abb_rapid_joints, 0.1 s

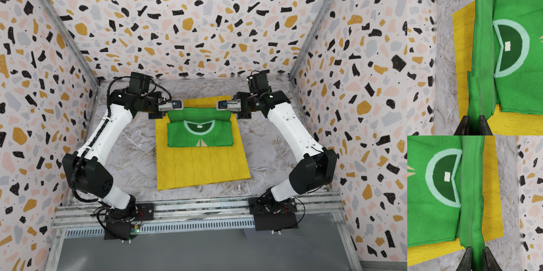R joints 16 86 82 -49 -21 -74, 354 -137 241, 44 50 -74, 87 -2 50, 12. L joints -19 90 87 -49 22 74, 368 114 247, 42 -54 -73, -86 2 -50, 12. Camera -172 8 960, 49 -3 -87, -6 -100 1
T_ROB_R: MoveAbsJ [16.1,85.8,81.8,-49.2,-21.2,-73.8], vmax, fine, tool0;
T_ROB_R: g_MoveTo 11.5;
T_ROB_L: MoveAbsJ [-18.8,90.1,86.7,-49.1,21.5,74.0], vmax, fine, tool0;
T_ROB_L: g_MoveTo 11.6;

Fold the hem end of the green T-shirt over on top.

T_ROB_R: MoveAbsJ [20.2,74.8,64.9,-35.5,-16.3,-71.2], vmax, fine, tool0;
T_ROB_R: g_MoveTo 0.0;
T_ROB_L: MoveAbsJ [-21.6,79.0,68.2,-34.5,16.4,72.8], vmax, fine, tool0;
T_ROB_L: g_MoveTo 0.0;
